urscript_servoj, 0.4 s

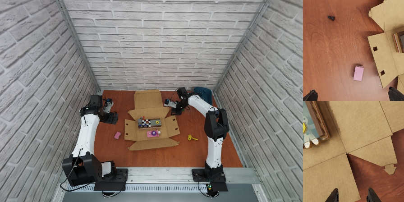R joints 17 120 98 -54 -20 -53, 420 -110 93, 11 40 -91, 96 -29 -2, 38. L joints 10 74 70 -62 8 18, 294 327 203, 41 -7 -91, -17 -99 0, 85. Camera -124 64 901, 63 -1 -78, 0 -100 1
servoj([0.3048, 2.0863, 1.7122, -0.9474, -0.3485, -0.9258]) # right
rq_move(151) # right
servoj([0.1778, 1.2917, 1.2203, -1.0807, 0.1380, 0.3181]) # left
rq_move(24) # left

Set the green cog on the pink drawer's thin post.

servoj([0.2049, 2.1861, 1.8960, -1.0738, -0.2037, -0.6763]) # right
rq_move(134) # right
rq_move(25) # left
